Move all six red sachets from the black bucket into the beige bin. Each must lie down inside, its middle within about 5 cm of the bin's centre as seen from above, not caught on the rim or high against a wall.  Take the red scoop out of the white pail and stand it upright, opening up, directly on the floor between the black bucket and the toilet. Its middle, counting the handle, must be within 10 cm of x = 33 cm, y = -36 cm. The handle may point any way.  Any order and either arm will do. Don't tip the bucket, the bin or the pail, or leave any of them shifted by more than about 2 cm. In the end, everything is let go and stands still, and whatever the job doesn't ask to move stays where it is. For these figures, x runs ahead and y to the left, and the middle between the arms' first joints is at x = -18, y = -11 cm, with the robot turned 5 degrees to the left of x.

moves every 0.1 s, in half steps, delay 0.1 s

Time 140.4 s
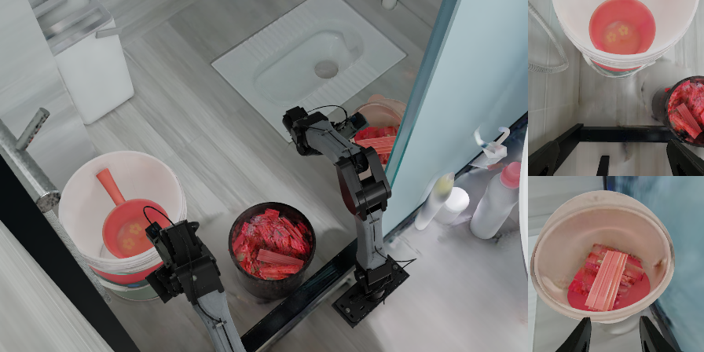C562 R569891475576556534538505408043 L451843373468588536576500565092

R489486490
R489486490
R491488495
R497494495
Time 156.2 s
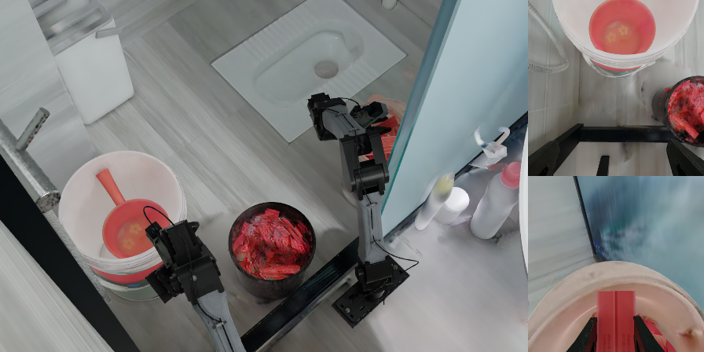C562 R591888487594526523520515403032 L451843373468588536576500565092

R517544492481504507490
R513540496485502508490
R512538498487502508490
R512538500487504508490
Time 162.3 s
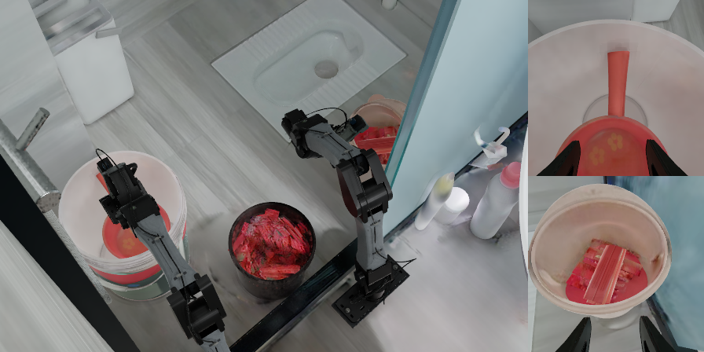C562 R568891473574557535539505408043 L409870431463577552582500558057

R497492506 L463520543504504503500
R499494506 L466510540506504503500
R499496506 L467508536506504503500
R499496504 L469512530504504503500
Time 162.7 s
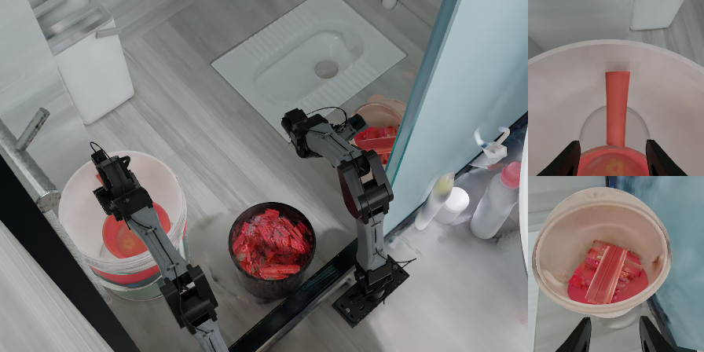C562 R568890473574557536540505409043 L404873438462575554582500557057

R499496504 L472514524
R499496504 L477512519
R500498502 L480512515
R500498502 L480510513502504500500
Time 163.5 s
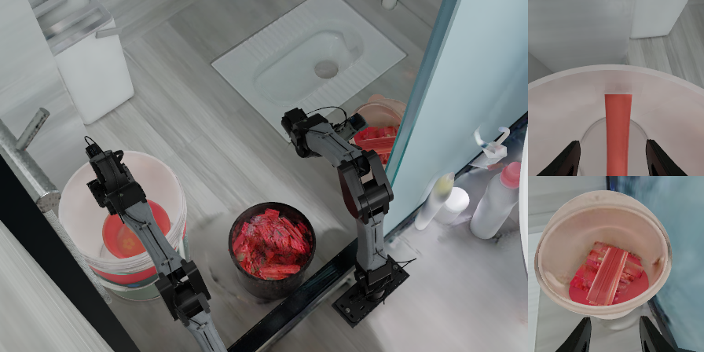C562 R568890473574557536540505409043 L400875444462573557583500556057

L492508503
L492506501
L492506501
L492506501
L492506501
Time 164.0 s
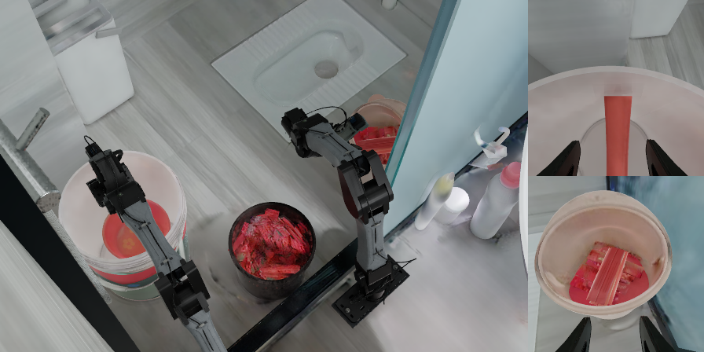C562 R568889474574557536540506409043 L399876445462573557583500555057

L494508499
L498504500
hold
hold
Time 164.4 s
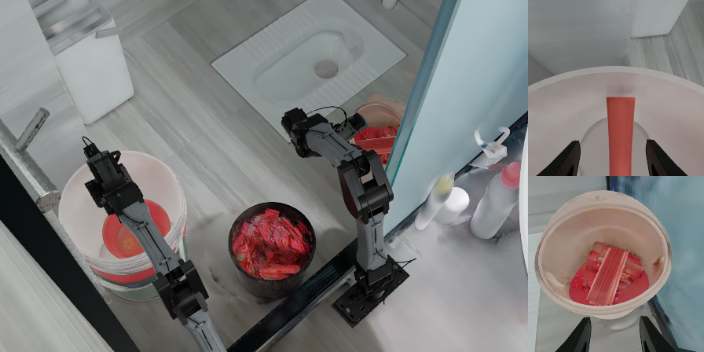C562 R568889474574557536540506409043 L398877445463574557584500555057

hold
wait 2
L501524508498502500500
L501548518496502497500
L502544516
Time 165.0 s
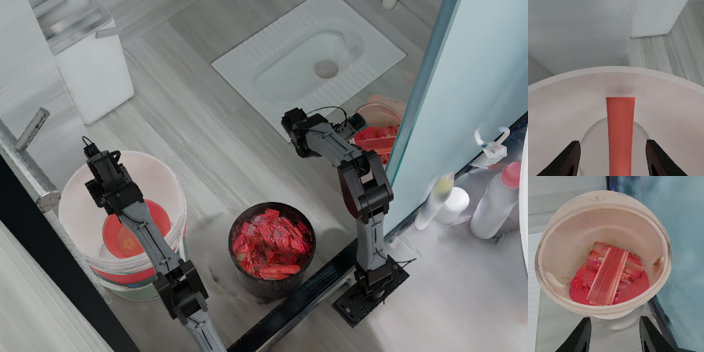C562 R568889474574557536540506409043 L398878445463574556584500555057

L503548519
L505536519500502500500
L508534517
L509540509
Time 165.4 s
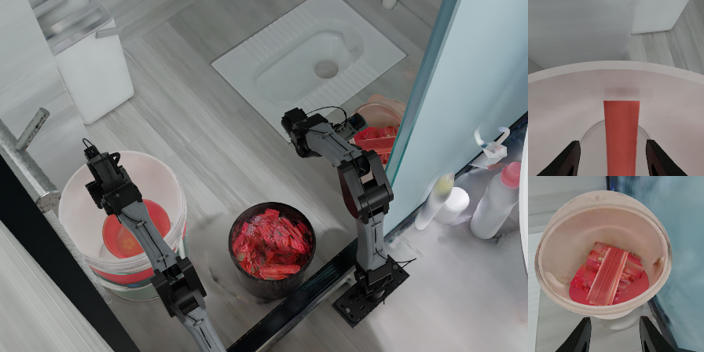C562 R568889474574557536540506409043 L397883447463574556584500555057

L509548507494502497500
L509550505495502495500
L509550505494502497500
L510548503494502497500
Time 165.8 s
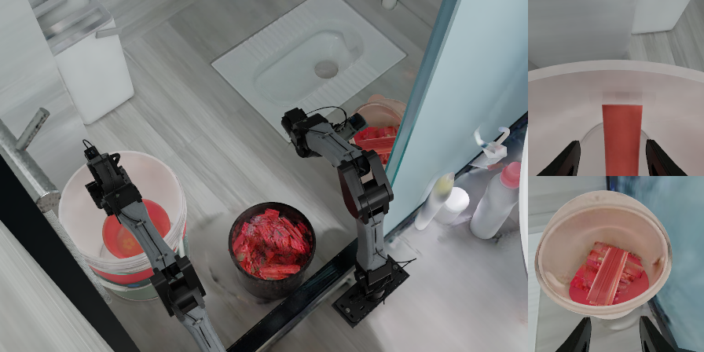C562 R568889474574557536540506409043 L396887448463574556584500555057

L510546501494502497500
L510544501494502497500
L512546504494502497500
L512542502494502497500
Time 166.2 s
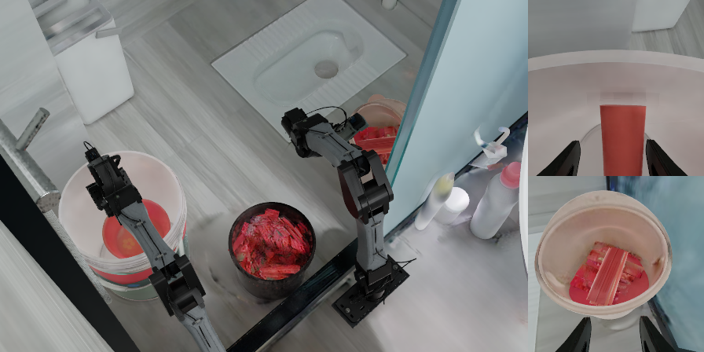C562 R568889474574557536540506409043 L396889449463574556584500554057

L512538500494502497500
L512532500
L512528500
L512526500
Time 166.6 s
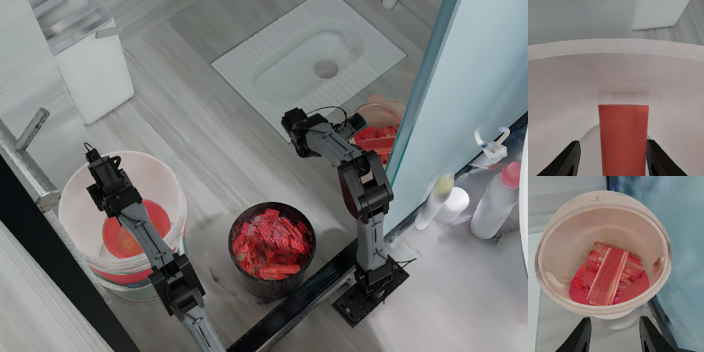C562 R568889474574557536540506409043 L396891449464574556584500554057

L512526500
L510518501
L508510503
L506506503
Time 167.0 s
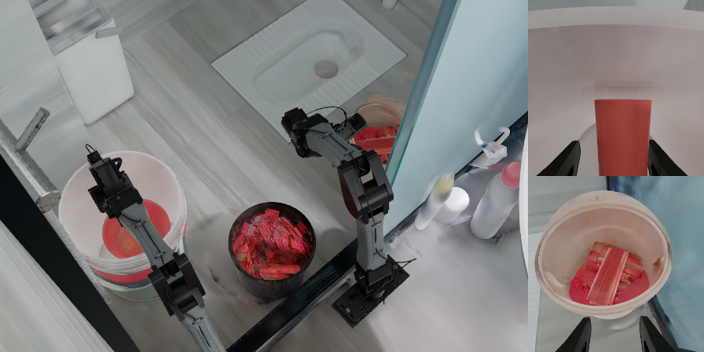C562 R568889474574557536540506409043 L396894449465576555584500554057

L504504501
hold
hold
hold
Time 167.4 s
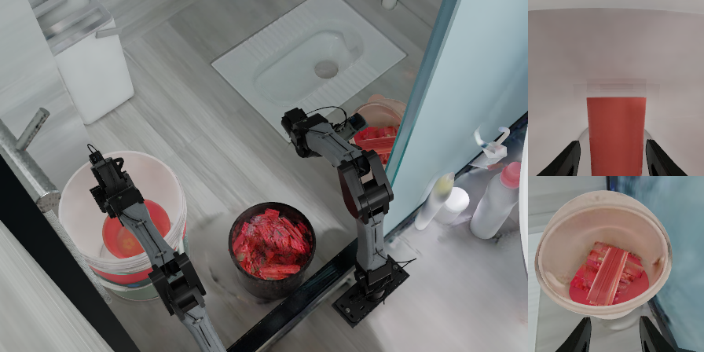C562 R568889474574557536540506409043 L397895449465576555584500553057

hold
R500500500500500500495 L498498500500498500460
R500500500500500500495 L498498500500498500460
L498498500500498500466
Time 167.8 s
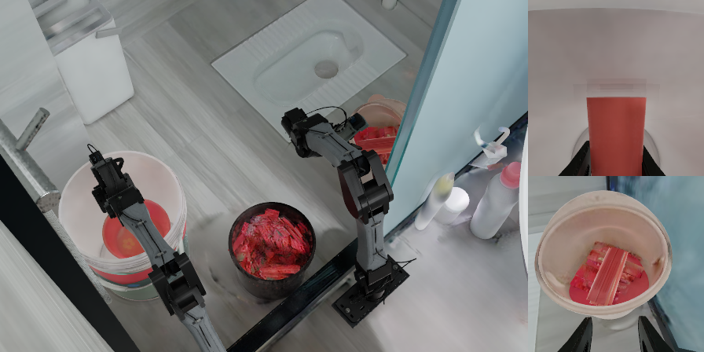C562 R568889474574557536540506409039 L397895449465576555584500553034

L500498502502500500469
L500498502502500500469
L500498500500500500469
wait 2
L500492500
L500484500502500500490
L500460502508500503490
L498438502511500506490
L498408500517500510490
L498380500522500513490
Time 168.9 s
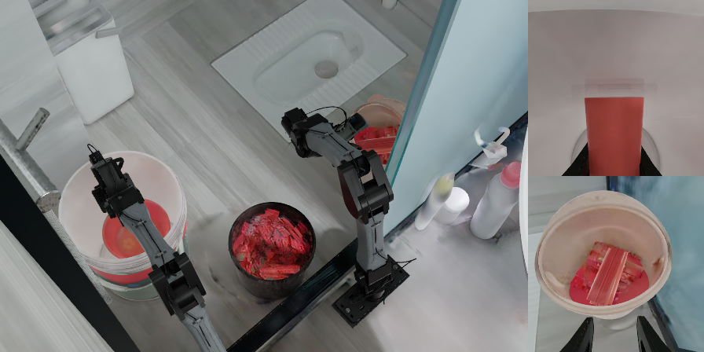C562 R568889474574557536540506409038 L397895449465576555584500553032

L500376498522500513490
L500356498526500516490
L500344500528500518490
L500362498524500516490
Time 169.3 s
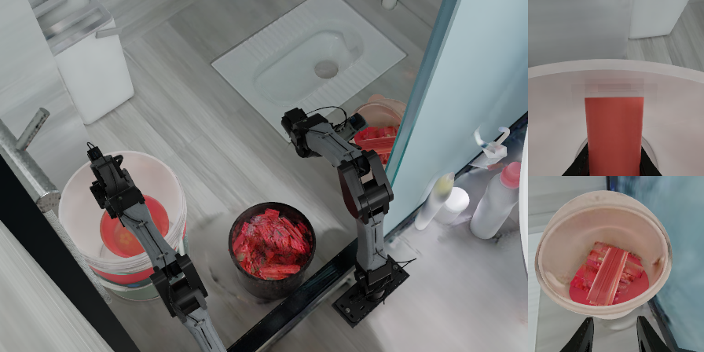C562 R568889474574557536540506409038 L397886450461570560584500554032

L501358496524500516490
L501352496526500518490
L501336496530500518490
L503348494528500518490
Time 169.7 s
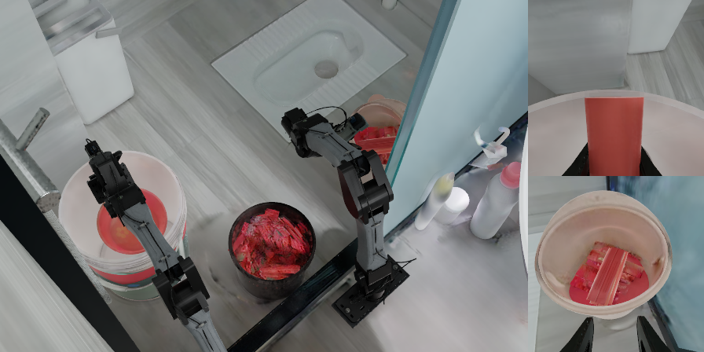C562 R568889474574557536540506409038 L396877450459564564584501554032

L505336495531500521490
L505358493528500518490
L508356489528500518490
L512370486526500516490
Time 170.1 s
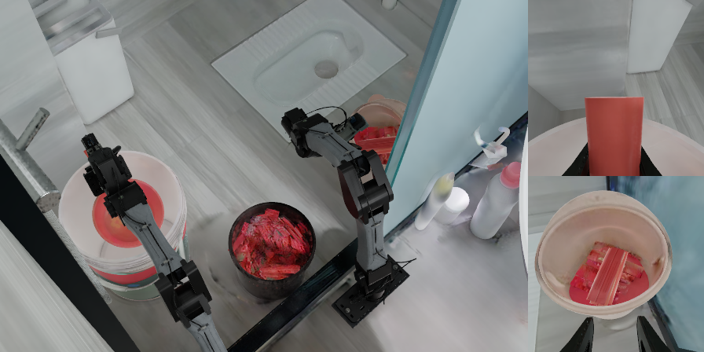C562 R568889474574557536540506409038 L396864451455554571584501554032

L523368479520500513490
L535362471517498509490
L541350466515498506490
L530358472517498507490
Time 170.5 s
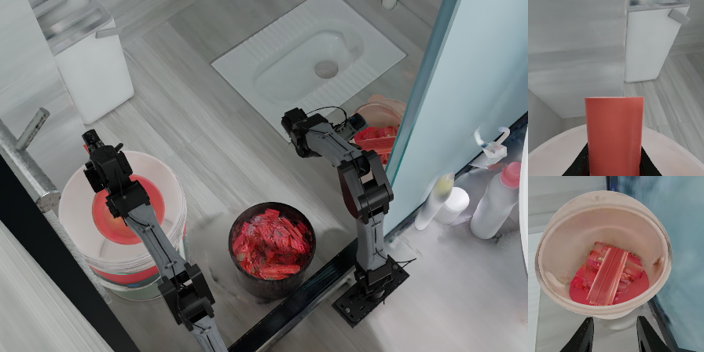C562 R568889474574557536540506409038 L398856450454551573585501553032

L518366476521496509490
L527366466519494507490
L545364454516494504490
L540366459517496507490
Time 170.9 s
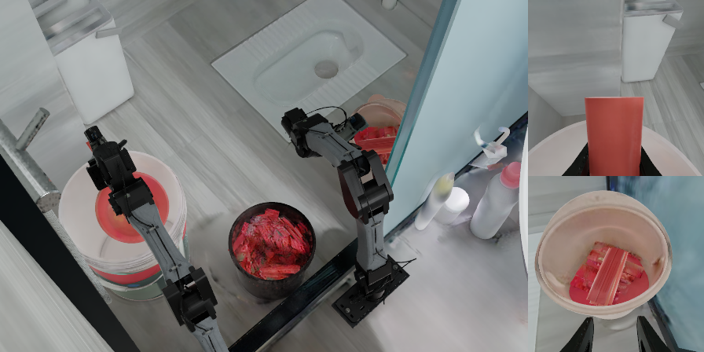C562 R568889474574557536540506409038 L401851448454552572584500554032

L547348456521496507490
L532370460519494507490
R488492486497492504500 L546384458518492505490
R476484472497482510500 L565392455514492502490
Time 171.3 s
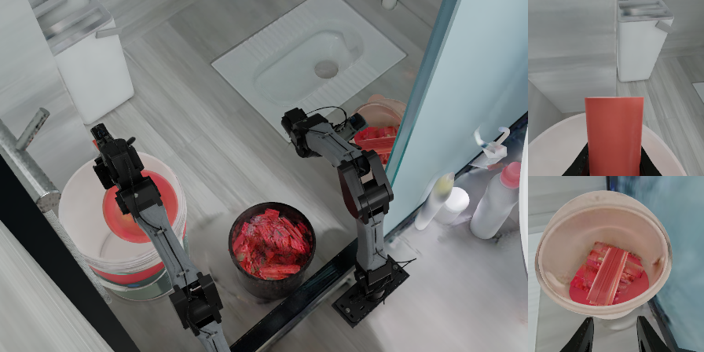C562 R568889474574557536540506409038 L407842445454551573584498554032

R466478459494474513500 L584400447510492499490
R465482447488470512500 L587426454503490494490
R466494445482470510500 L584456462495486491490
R465500447480468509500 L575478468492482489490
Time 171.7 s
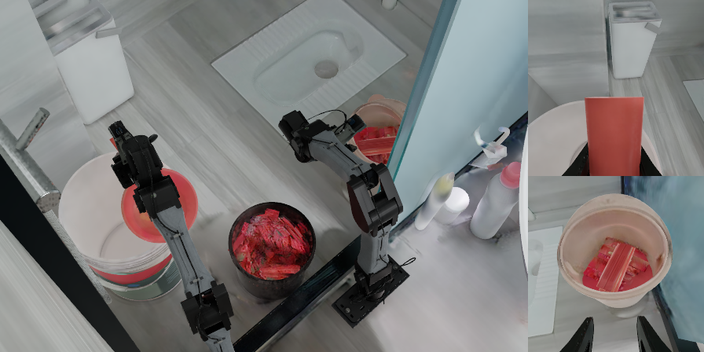C562 R563883470565561546550512414038 L421836442455555571583497555032

R465502447482468510500 L568480479495480491490
R465502447482468510500 L561482486499480494490
R465502447482468510500 L556500492497480492490
R475512460483478506500 L533498493499482494490
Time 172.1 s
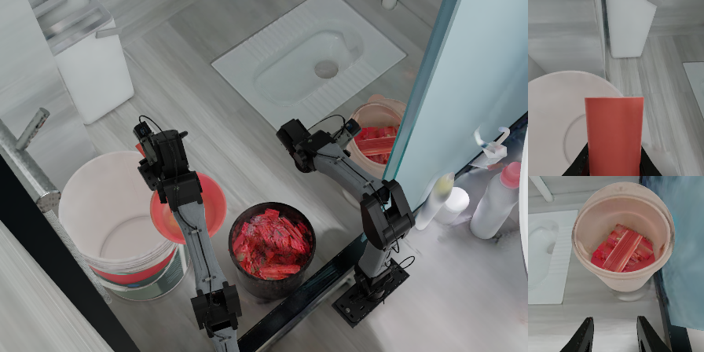C562 R557878463552566554562514423038 L435840440456565562581498559032

R478514458483476506500 L531506498499482494490
R475514452481474505500 L536516501497482493490
R470508445483470508500 L546526505493482493490
R478512456485478504500 L534510505499486496490
